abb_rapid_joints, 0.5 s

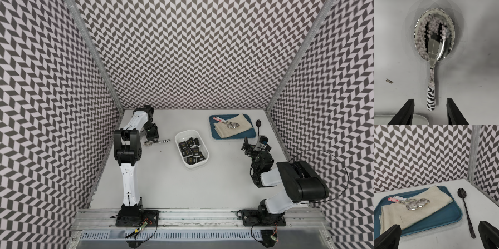R joints 3 91 12 75 13 5, 367 -321 140, 98 -16 -8, -17 -98 -8, 92. L joints -2 129 108 -68 10 -105, 439 266 51, 0 -17 -99, 97 22 -4, 40. Camera -113 61 881, 63 0 -78, 0 -100 0
T_ROB_R: MoveAbsJ [3.1,91.0,11.7,75.2,12.5,5.1], vmax, fine, tool0;
T_ROB_R: g_MoveTo 91.8;
T_ROB_L: MoveAbsJ [-1.5,128.7,108.1,-68.4,9.5,-105.0], vmax, fine, tool0;
T_ROB_L: g_MoveTo 39.9;

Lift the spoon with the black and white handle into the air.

T_ROB_L: MoveAbsJ [-3.3,129.8,102.2,-59.7,9.4,-106.1], vmax, fine, tool0;
T_ROB_L: g_MoveTo 39.6;
